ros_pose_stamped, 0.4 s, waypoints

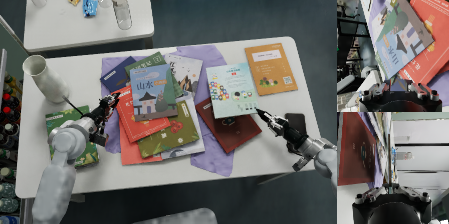R 490 -406 97, 82 55 -16, 13 9 99, 8. L 651 93 97, 65 -50 -57, -45 35 -82, 30. Camera 185 -4 1133, 33 -7 -94, -20 -98 0
right_pose: {position: {x: 0.4902, y: -0.4064, z: 0.0968}, orientation: {x: 0.359, y: 0.670, z: 0.573, w: 0.307}}
right_gripper: {position: 0.0081}
left_pose: {position: {x: 0.6512, y: 0.0931, z: 0.0970}, orientation: {x: -0.391, y: 0.796, z: -0.416, w: 0.202}}
left_gripper: {position: 0.0296}

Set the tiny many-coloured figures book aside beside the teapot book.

right_pose: {position: {x: 0.4900, y: -0.4098, z: 0.0949}, orientation: {x: 0.358, y: 0.671, z: 0.572, w: 0.307}}
right_gripper: {position: 0.0000}
left_pose: {position: {x: 0.6486, y: 0.0993, z: 0.0979}, orientation: {x: -0.395, y: 0.791, z: -0.418, w: 0.208}}
left_gripper: {position: 0.0305}
